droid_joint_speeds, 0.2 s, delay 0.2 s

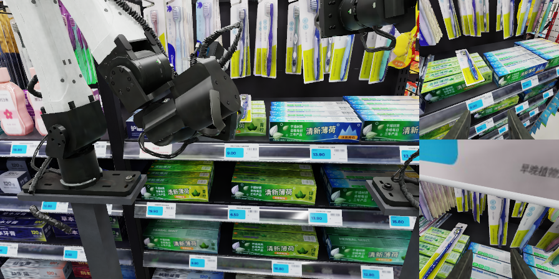R joints 64 36 27 -4 52 5, 218 -149 258, 97 21 -13, 22 -97 8, 42. L joints -107 80 24 -3 -77 -58, 90 41 114, 89 -41 -19, -41 -91 -1, 42. Camera -427 1 281, 91 14 -40, 13 -99 -5

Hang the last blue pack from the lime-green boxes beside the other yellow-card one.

[-0.31, -0.47, -0.03, -0.62, -0.43, 0.04, 0.56, 0.45, 0.08, 0.23, -0.12, 0.30, 0.07, 0.55]
